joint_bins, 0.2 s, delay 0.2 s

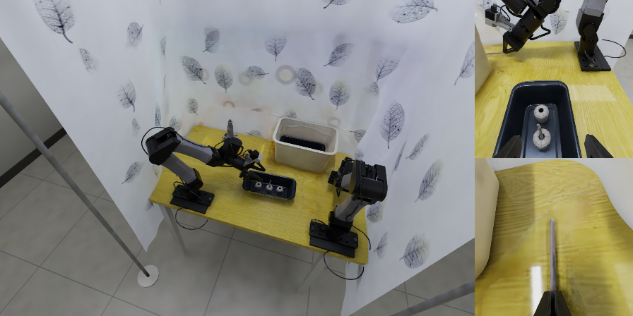R joints -1 80 17 22 3 6, 318 -337 28, 74 -6 -67, -12 -99 -4, 6. L joints -50 63 20 19 38 15, 125 31 145, 0 -94 -34, -100 0 0, 59. Camera -570 -74 998, 65 21 -73, 31 -95 0

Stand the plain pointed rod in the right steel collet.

135 114 139 89 131 144 0 128 128 128 128 128 128 167
